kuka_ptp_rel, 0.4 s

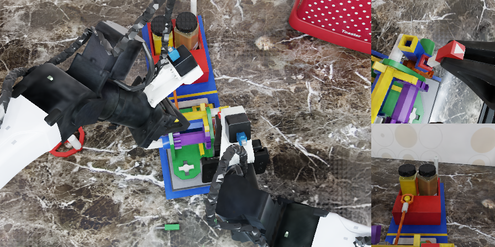R joints 68 72 33 18 56 18, 253 -59 198, 96 16 -21, 16 -99 -1, 11. L joints -36 88 76 -47 33 9, 248 9 208, 2 -71 -71, -82 -42 40, 0. Camera 1 -2 853, 36 1 -93, 0 -100 -1

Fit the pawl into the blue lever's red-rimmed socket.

R: PTP_REL {A1 -0.20, A2 0.18, A3 0.06, A4 0.10, A5 -0.08, A6 -0.16}
R: GRIP(0.0)
